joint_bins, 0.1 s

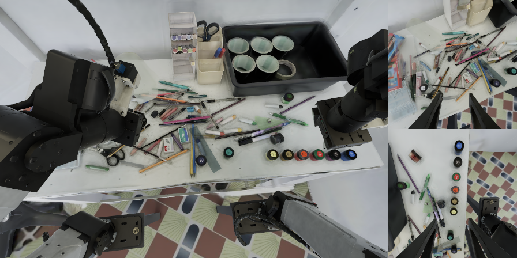R joints -22 70 66 -80 13 68, 173 -341 172, 0 -25 -97, -100 2 0, 55. L joints -28 61 56 -52 -2 -3, 245 108 188, 51 -23 -83, -41 -91 0, 46. Camera 47 -2 564, 39 -7 -92, -10 -99 3

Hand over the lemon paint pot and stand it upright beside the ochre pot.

128 128 128 128 128 128 154 128 128 128 128 128 128 130
